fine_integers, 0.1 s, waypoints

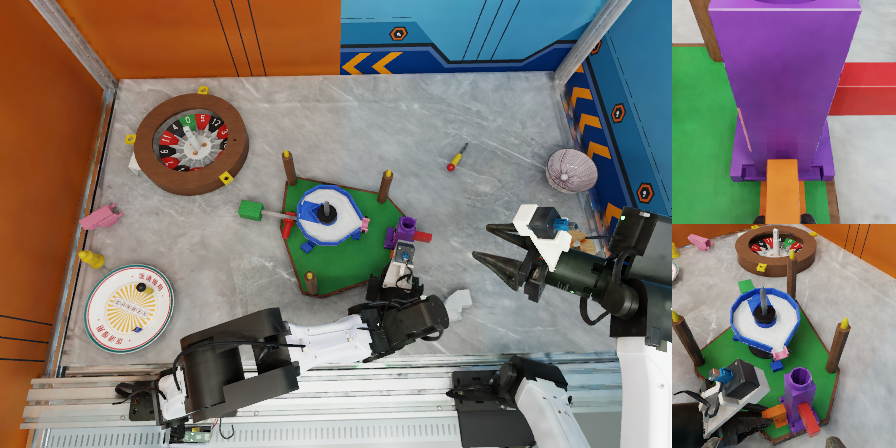R 213 -214 274, 50 75 -42, 83 -55 0, 44. L 246 -112 51, 84 -21 -50, -24 -97 1, 14. Camera 33 21 837, 36 -1 -93, -3 -100 0
21282,-21407,27447,-20172,-10860,-12930,4443,24578,-11219,5115,25940,-3069,14959,1353

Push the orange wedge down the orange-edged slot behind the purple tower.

21345,-21447,27455,-20184,-10823,-12917,4443,24533,-11214,4815,25994,-3287,15009,0
